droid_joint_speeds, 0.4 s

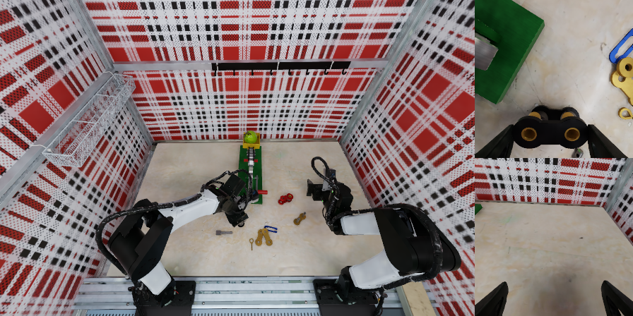R joints 1 93 21 52 6 -3, 394 -314 99, 94 -8 -34, -6 -100 7, 93. L joints -39 98 59 -30 9 23, 270 49 60, 16 -34 -93, -90 -43 0, 72. Camera -50 52 806, 64 0 -77, -1 -100 -1

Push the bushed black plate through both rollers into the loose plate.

[0.00, 0.00, 0.00, 0.00, 0.00, 0.00, 0.00, 0.01, 0.08, 0.06, -0.05, -0.01, 0.08, 0.40]
